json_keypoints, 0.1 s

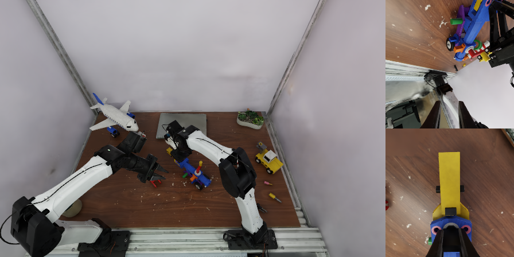R 347 0 94, 16 18 -97, 72 -69 -1, 19. L 207 58 198, 0 -71 -70, 79 -43 44, 24. Camera -120 -53 896, 63 -1 -78, -1 -100 1
{"right": {"points": [327.7, -21.5, 210.8, 333.2, 13.8, 94.6, 361.7, -13.5, 94.4]}, "left": {"points": [206.7, 142.9, 283.0, 224.2, 48.2, 208.1, 189.7, 67.2, 188.8]}}

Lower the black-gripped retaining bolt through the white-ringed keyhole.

{"right": {"points": [325.0, -19.0, 212.0, 339.3, 9.2, 95.5, 355.4, -10.2, 95.5]}, "left": {"points": [206.7, 143.0, 282.9, 224.5, 48.3, 208.0, 189.7, 67.5, 188.5]}}
